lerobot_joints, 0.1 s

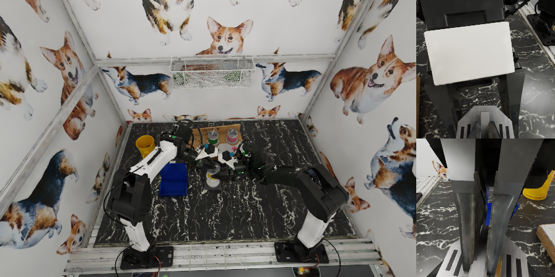R joints 33 103 52 27 -57 -21, 303 32 149, 1 98 -21, 100 -1 0, 54. L joints -23 103 83 -52 58 70, 304 33 184, -15 -84 -52, -98 19 -1, 8. Camera -119 58 878, 64 -1 -77, -3 -100 -1
{"right_j1.pos": 33.1, "right_j2.pos": 102.5, "right_j3.pos": 51.7, "right_j4.pos": 27.4, "right_j5.pos": -57.5, "right_j6.pos": -20.8, "right_grip.pos": 59, "left_j1.pos": -22.9, "left_j2.pos": 102.8, "left_j3.pos": 82.7, "left_j4.pos": -51.9, "left_j5.pos": 57.9, "left_j6.pos": 70.1, "left_grip.pos": 8}

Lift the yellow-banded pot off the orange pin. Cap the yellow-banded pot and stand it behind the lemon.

{"right_j1.pos": 33.4, "right_j2.pos": 102.6, "right_j3.pos": 51.9, "right_j4.pos": 26.9, "right_j5.pos": -58.8, "right_j6.pos": -21.5, "right_grip.pos": 47, "left_j1.pos": -22.5, "left_j2.pos": 109.8, "left_j3.pos": 92.6, "left_j4.pos": -69.2, "left_j5.pos": 59.4, "left_j6.pos": 86.4, "left_grip.pos": 0}
